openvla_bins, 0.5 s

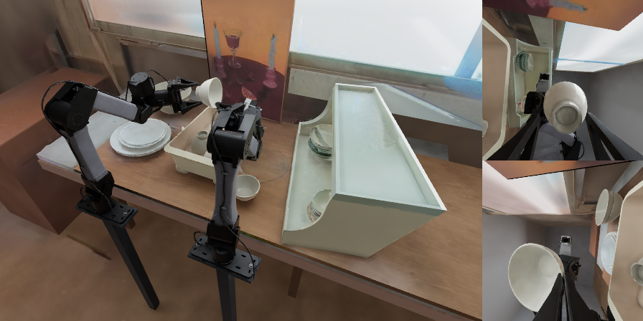R -78 -194 1075, -70 -60 39, -12 64 76, 5. L -157 -236 1071, 99 -12 -3, -11 -79 -61, 69. Camera 850, -1 -73 -68

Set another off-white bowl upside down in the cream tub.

128 128 128 128 128 128 0 128 128 128 128 129 128 194
